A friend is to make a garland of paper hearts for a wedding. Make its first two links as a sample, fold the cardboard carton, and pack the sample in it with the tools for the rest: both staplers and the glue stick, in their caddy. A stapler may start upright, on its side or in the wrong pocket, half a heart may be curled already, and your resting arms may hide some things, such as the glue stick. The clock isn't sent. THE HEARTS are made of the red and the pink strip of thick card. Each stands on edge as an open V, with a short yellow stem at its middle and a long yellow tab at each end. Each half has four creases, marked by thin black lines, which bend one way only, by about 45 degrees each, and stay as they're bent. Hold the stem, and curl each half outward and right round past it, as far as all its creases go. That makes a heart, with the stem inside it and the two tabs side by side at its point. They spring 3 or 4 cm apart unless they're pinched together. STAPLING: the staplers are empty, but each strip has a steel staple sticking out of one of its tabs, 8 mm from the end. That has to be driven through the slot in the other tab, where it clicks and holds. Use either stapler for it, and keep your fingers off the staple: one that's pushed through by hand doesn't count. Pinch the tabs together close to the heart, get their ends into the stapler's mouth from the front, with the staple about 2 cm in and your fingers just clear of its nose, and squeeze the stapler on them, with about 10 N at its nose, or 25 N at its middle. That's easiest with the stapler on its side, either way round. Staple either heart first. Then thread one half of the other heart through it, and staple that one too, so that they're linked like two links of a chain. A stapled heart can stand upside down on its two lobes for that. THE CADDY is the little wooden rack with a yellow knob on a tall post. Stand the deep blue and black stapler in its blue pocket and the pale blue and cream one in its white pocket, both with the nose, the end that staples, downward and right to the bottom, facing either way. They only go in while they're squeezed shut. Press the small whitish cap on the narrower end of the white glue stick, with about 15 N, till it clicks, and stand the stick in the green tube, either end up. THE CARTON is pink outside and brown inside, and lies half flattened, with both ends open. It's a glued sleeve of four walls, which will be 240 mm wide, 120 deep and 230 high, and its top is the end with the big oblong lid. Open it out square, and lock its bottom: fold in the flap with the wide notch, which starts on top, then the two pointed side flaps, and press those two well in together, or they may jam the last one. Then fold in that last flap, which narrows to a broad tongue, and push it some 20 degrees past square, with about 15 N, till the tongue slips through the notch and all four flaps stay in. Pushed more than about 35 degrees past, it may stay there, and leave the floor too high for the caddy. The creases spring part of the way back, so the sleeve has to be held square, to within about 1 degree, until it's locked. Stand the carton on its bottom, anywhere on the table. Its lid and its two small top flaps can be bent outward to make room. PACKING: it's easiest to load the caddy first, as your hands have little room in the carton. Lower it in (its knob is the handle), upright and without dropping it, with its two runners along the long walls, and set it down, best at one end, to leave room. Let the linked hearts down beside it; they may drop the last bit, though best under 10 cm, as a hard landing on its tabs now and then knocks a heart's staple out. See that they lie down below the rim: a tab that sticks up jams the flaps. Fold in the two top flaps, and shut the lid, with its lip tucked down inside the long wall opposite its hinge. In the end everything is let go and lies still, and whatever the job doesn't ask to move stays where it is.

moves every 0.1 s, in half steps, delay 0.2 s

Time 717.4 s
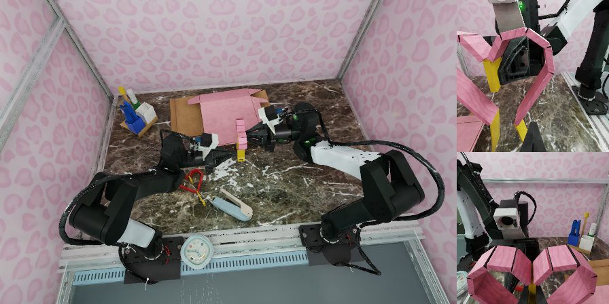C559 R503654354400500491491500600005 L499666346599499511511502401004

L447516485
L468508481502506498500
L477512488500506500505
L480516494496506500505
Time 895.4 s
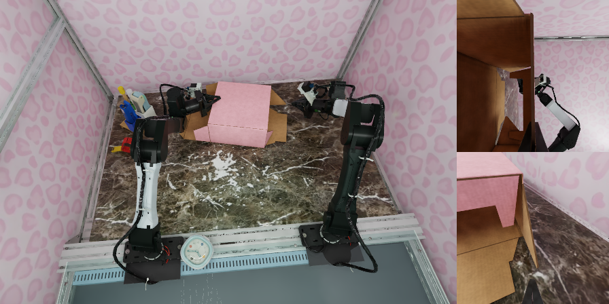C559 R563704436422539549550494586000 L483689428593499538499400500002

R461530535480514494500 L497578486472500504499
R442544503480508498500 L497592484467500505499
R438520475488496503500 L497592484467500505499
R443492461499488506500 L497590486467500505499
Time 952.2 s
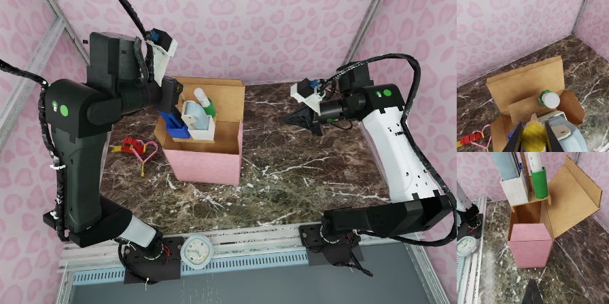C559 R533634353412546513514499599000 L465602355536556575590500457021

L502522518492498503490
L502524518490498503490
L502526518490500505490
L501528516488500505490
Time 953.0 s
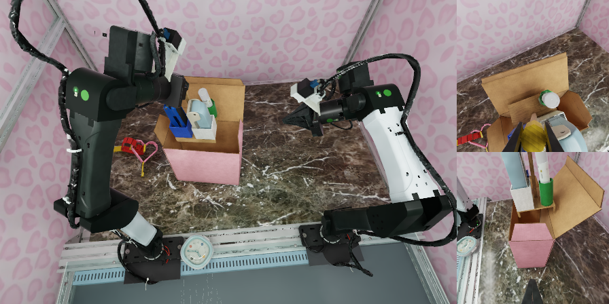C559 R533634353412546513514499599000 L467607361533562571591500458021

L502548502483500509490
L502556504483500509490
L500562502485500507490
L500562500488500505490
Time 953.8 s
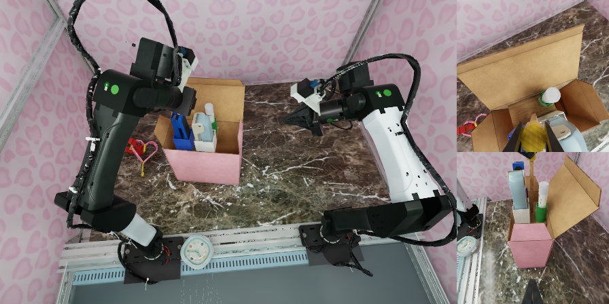C559 R533634353412546513514499599000 L469624364529573562591500458021

L488566497
L486572499
L486574499
L486572497506504499490
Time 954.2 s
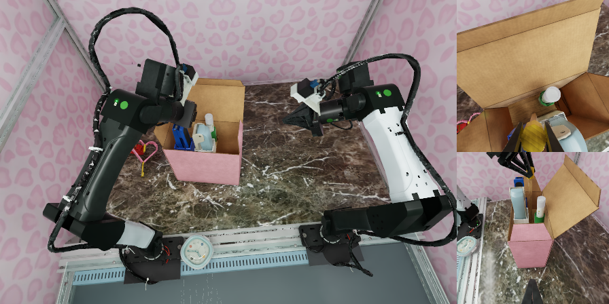C559 R533634353412546513514499599000 L467636363528574561591500459021

L490544497506504499490
L490542497506504499490
L490548497506504499490
L491538493504504498490
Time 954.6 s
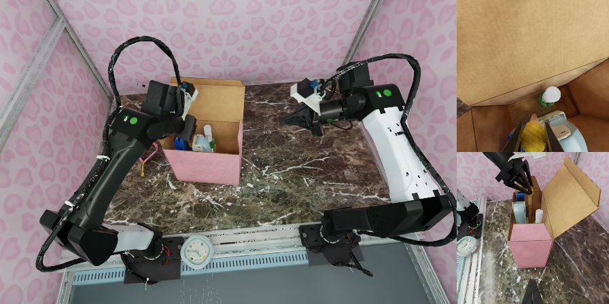C559 R533634353412546513514499599000 L465649363528574561591500459021

L489544491
L490538495504506500490
L491536493504506498490
L491536489
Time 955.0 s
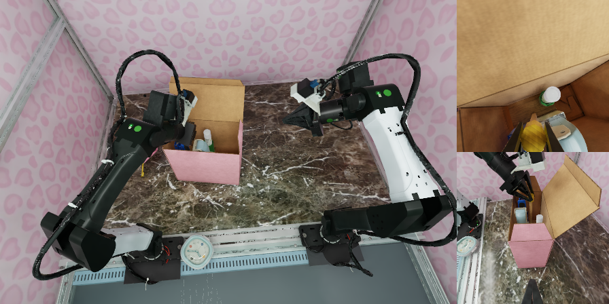C559 R533634353412546513514499599000 L464657364528573562591499459021

L495528490
L497524490
L497516490
L497514490
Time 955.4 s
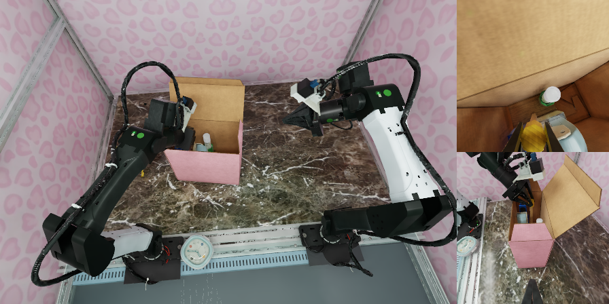C559 R533634353412546513514499599000 L463663364529573562591499459021

L497514490
L497516488
L495516488
L495514488
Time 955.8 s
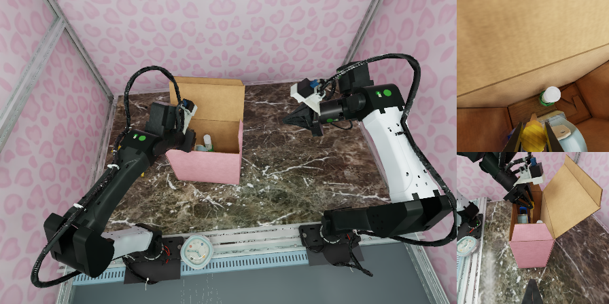C559 R533634353412546513514499599000 L463666365530572562591499458021

L495518488
L497518490
L497518490
L497518492
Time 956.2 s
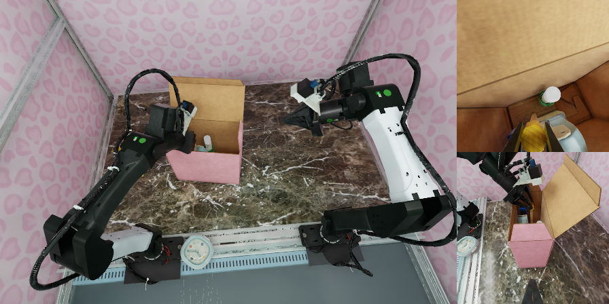C559 R533634353412546513514499599000 L463666364530571563591499458021

L497518492
L497518492
L497518492
L497518492
L497518492496502504490
L497518492495502506490
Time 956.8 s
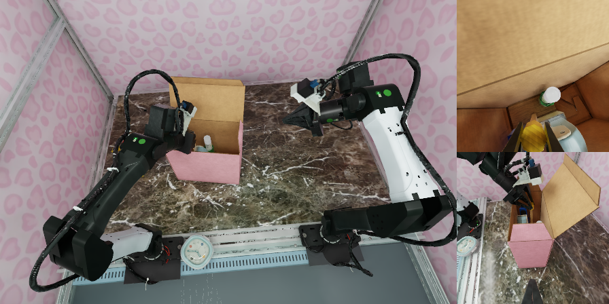C559 R533634353412546513514499599000 L463666364531571564591499458021

L497518492494502505490
L497518492494502505490
L497518492494502505490
L497518492494502505490
L497518492494502505520
L497518492494502505520
L497518492494502505517
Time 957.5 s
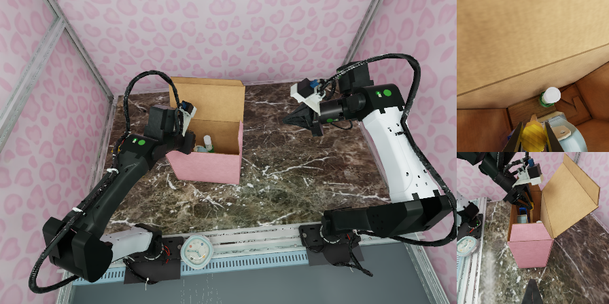C559 R533634353412546513514499599000 L463666364531570564591499458022

L493528483488500505500
L493526483488498503500
L493526483488498503500
L494526481486498503500
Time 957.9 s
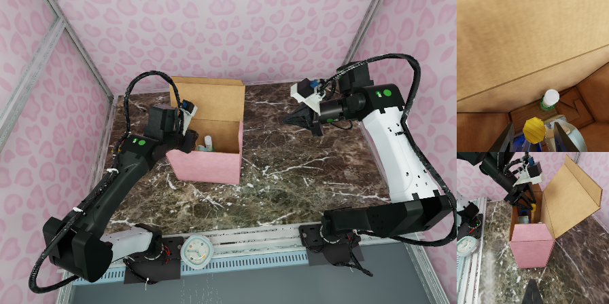C559 R533634353412546513514499599000 L463665365532568566590501456040

L494526481486498503500
L494526481486498503500
L494526481486498503500
L492500477490498501500
L490472475494498499500
L488448471498498498500
L488424471502498496500
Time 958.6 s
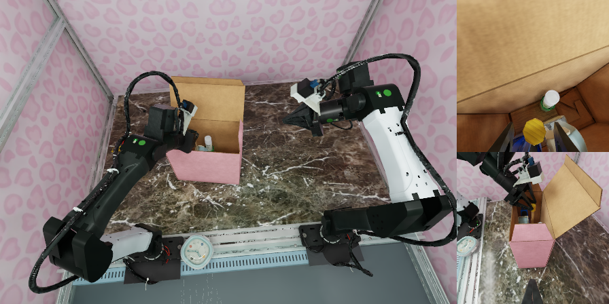C559 R533634353412546513514499599000 L463665365532568566590501456040

L488428471496496500500
L486446471486496503500
L476436452484492503500
L466424431484488501500
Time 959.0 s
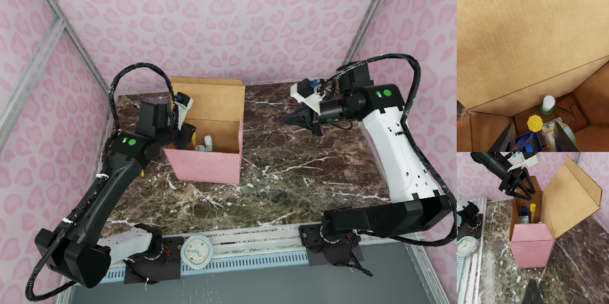C559 R533634353412546513514499599000 L462652364533562571590502456040

L456422410484478499500
L449426397482468498500
L439454394476460498500
L435480398472454500500
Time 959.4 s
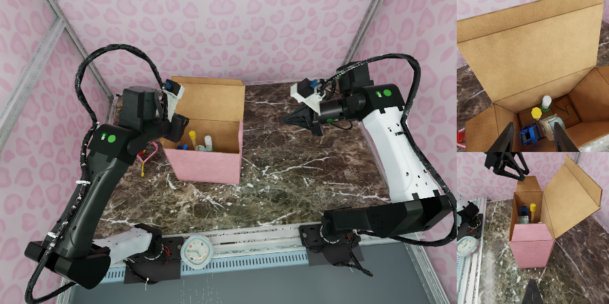C559 R533634353412546513514499599000 L459636358531560573591502460040

L433506412470454499500
L421518421470452501500
L406520430472448502500
L415518442476456502500
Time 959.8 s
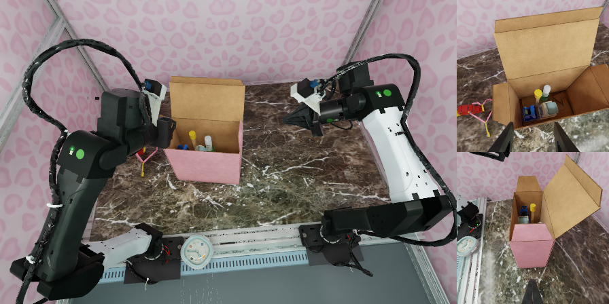C559 R533634353412546513514499599000 L453627346522562575597498474040

L412532454476458504500
L409548466475462506500
L404560470471462506500
L436556472474476504500
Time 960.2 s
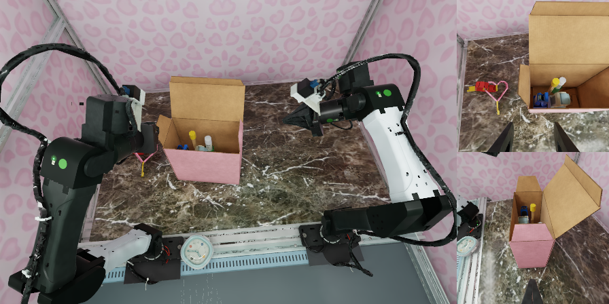C559 R533634353412546513514499599000 L441627341507566575600496494040

L446556477476482502500
L443558481478484500500
L435556482480482500500
L447560491484488499500
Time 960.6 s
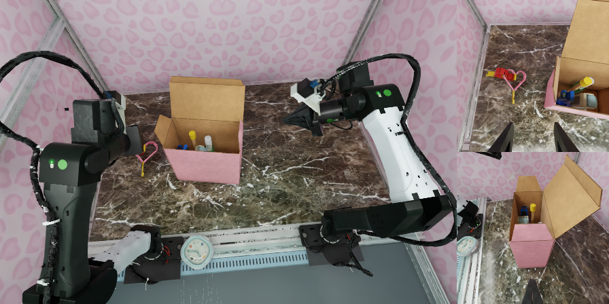C559 R533634353412546513514499599000 L428633340493571570599498512040

L458568498488494497500
L466566501488498497500
L478570504492504497500
L491574511494508497500
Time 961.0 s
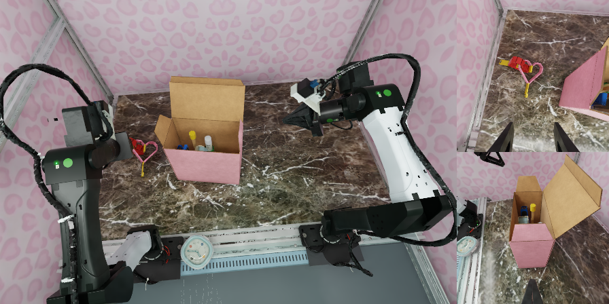C559 R533634353412546513514499599000 L417643339484575564597501523040

L495588510494510497500
L499560508496508496500
L495558510498506496500
L495562512498508496500
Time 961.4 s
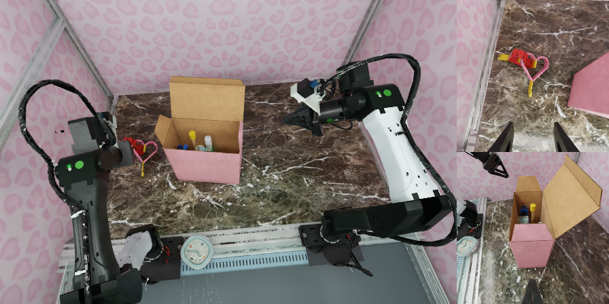C559 R533634353412546513514499599000 L414656341486577562598502521040

L493584511496508496500
L497564508494506495500
L499560510494506495505
L497560512494506495505
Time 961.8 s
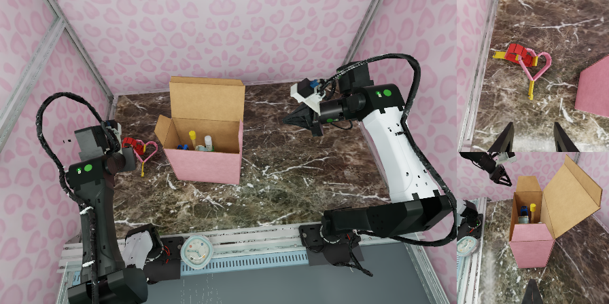C559 R533634353412546513514499599000 L412667343488578562598502517040

L493584509489506493500
L493594507487506491500
L495590510489506491500
L495580510493506493500
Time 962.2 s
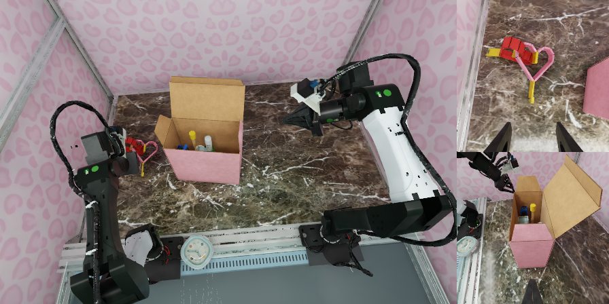C559 R533634353412546513514499599000 L410677345489579561599502514044

L497568508495506494500
L497556506496504496500
L500546504497504494500
L504534500497502494500
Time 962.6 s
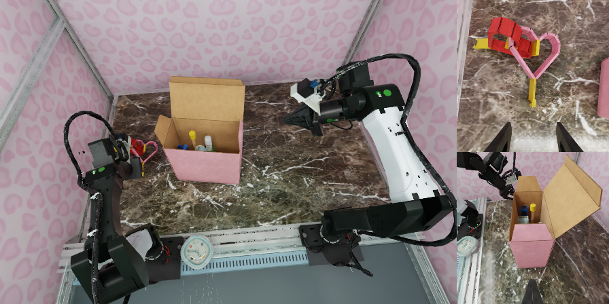C559 R533634353412546513514499599000 L408690347492581559599502511044

L504530496495502494500
L507530493495502492500
L507534491493500491500
L507536489491500491500
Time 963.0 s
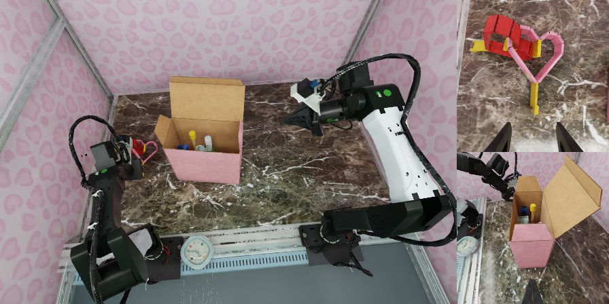C559 R533634353412546513514499599000 L407693349492579560600503509044

L509534489491500491500
L507534491491500491500
L507532489491500489500
L509528487491498489500
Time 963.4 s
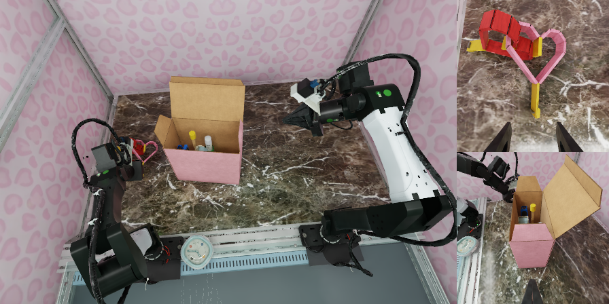C559 R533634353412546513514499599000 L407696350492579561600504508044

L511522485491498489500
L513518485491498489500
L513518485489498489500
L514518483489498489500
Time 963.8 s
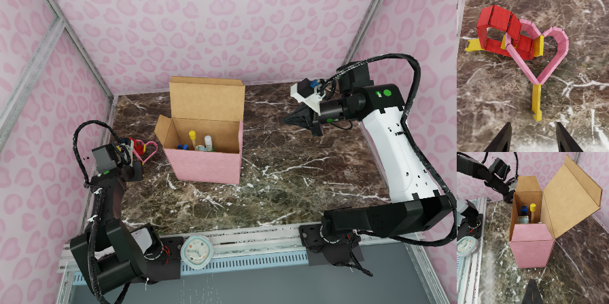C559 R533634353412546513514499599000 L406698350492579561600504508044

L514518483489498489500
L514518483489498489500
L514518483489498489500
L514518483489498489500
L514518483489498489500
L514518483489498489500
L514516483489498491500
L511514485491498491500
L507508489495498494500
L505506492496498496500
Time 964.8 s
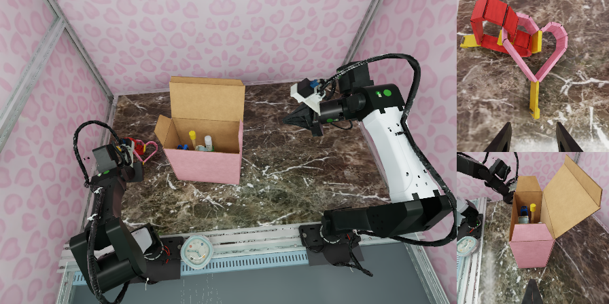C559 R533634353412546513514499599000 L407699349494580559600502508044

L505506492
L505506492
L503506492
L505506492
L505506494
L505506492
L503506492
L503506492
L505506492
L501516512498496496500
L497528532503494494500
L492538543506494495496
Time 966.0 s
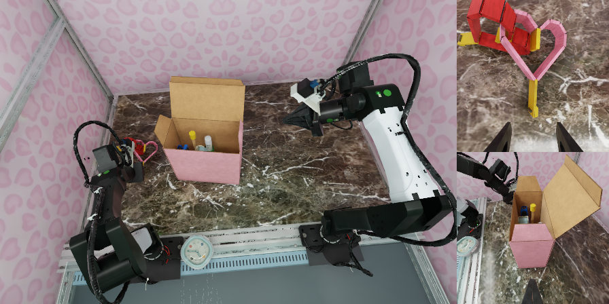C559 R533634353412546513514499599000 L407700349495581559600501508044

L492536549512496499500
L492528547514496501500
L492522545516498503500
L493512538514498503500
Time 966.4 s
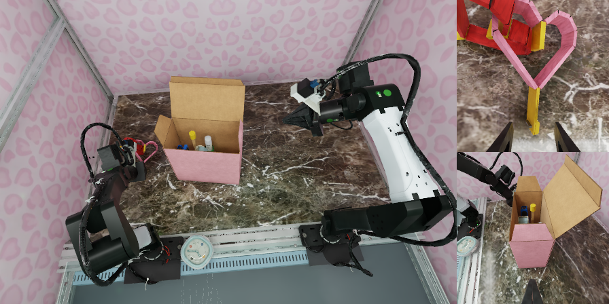C559 R533634353412546513514499599000 L406707353496582558600498509041

L494512528510498503500
L496510522508498503500
L499514516506498503500
L499516512
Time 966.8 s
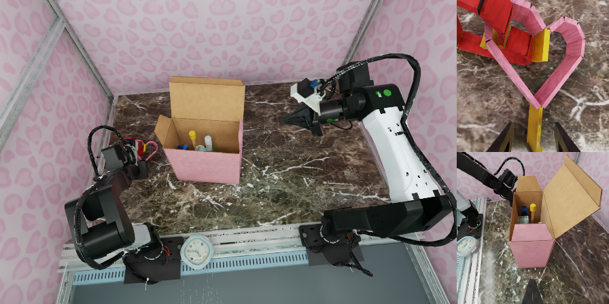C559 R533634353412546513514499599000 L406711358496579561600498510041

L499514510
L497512510
L497514508
L497512506
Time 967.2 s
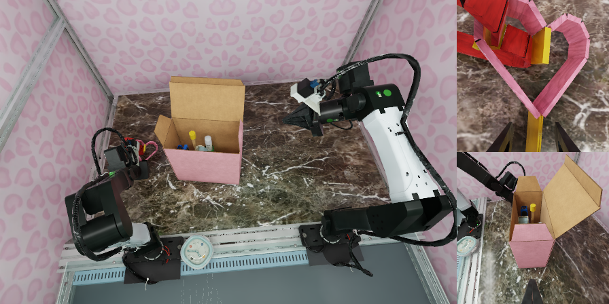C559 R533634353412546513514499599000 L406713359496578562600498509041

L498508504
L498504504
L498502504
hold
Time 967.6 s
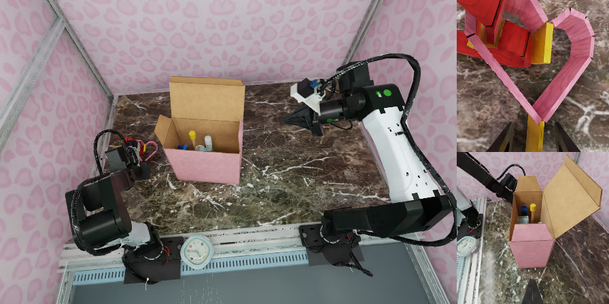C559 R533634353412546513514499599000 L406715360496578562600498509041

hold
hold
hold
hold
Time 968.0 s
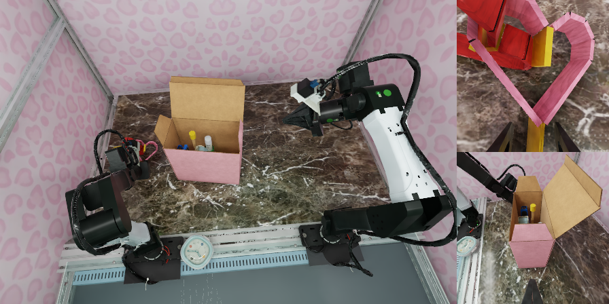C559 R533634353412546513514499599000 L405715360495578563600498509041

hold
L500500500500498500460
L500500500500500500460
L500500500500500500482
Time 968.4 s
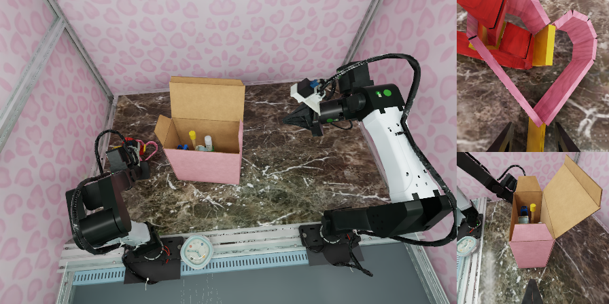C559 R533634353412546513514499599000 L405715360494578563599499510030

L505502492
L505500492
L505500492
L505500492
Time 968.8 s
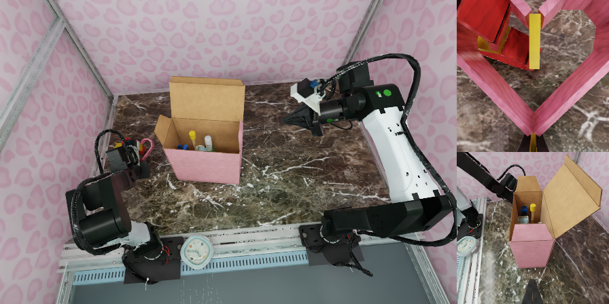C559 R533634353412546513514499599000 L405714361493577564599500511003

L505500494
L505500492
L505500494
L505500494
L505500492
L505500494
L505500494
L503500494
L505500494
L505500494
L505500494
L503500492
L502472500500502498498
L497444506506502501498
L494416518512502503498
L489394531518502506498
L492384523514502503498
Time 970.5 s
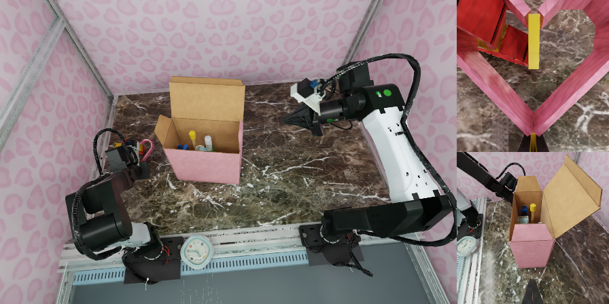C559 R533634353412546513514499599000 L405712359493578563599499511003

L495380512510504503498
L498372500508506501498
L503368494508510501498
L501360490506514501498
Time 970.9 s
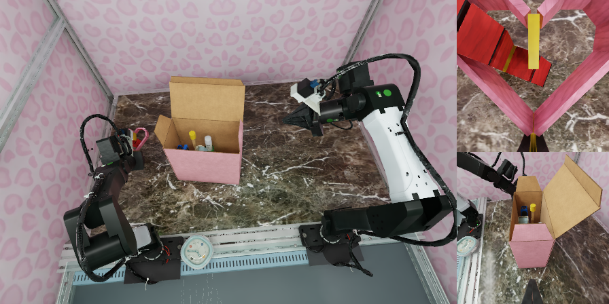C559 R533634353412546513514499599000 L404696362492573567599501511003

L501356486506516503498
L499362490502518500498
L499376490498520498498
L501376490498522498498
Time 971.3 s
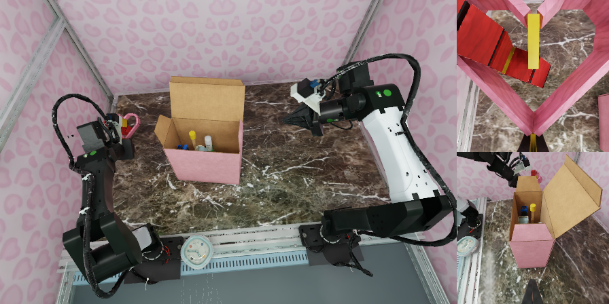C559 R533634353412546513514499599000 L403675362494571570600502508003

L503376488500522498498
L512372483502524498498
L518366481506524499498
L532370477508526499498
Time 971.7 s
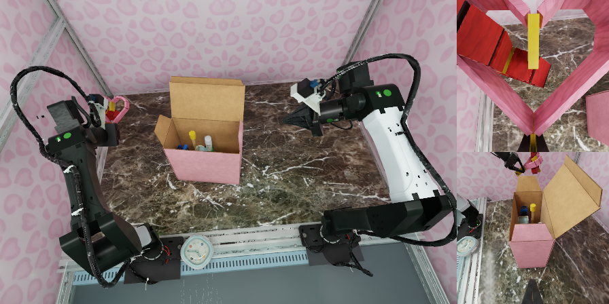C559 R533634353412546513514499599000 L400654362498570571600502501003

L545376472510526499498
L553398464510524499498
L556416461512520499498
L556430461512518499498
